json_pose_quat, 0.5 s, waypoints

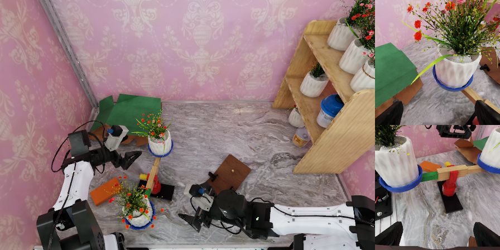R 141 70 158, 37 83 -42, 91 -41 -1, 92. L 342 279 195, 60 -71 -37, -76 -65 2, 92. Camera -117 69 891, 62 0 -78, 0 -100 0
{"right": {"position": [0.141, 0.070, 0.158], "rotation": [0.295, -0.707, -0.456, -0.452], "gripper": 0.092}, "left": {"position": [0.342, 0.279, 0.195], "rotation": [0.240, 0.756, -0.340, 0.505], "gripper": 0.092}}

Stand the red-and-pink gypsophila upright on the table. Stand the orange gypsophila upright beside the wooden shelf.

{"right": {"position": [0.116, 0.124, 0.183], "rotation": [0.340, -0.664, -0.487, -0.454]}, "left": {"position": [0.345, 0.245, 0.190], "rotation": [0.293, 0.709, -0.410, 0.493]}}
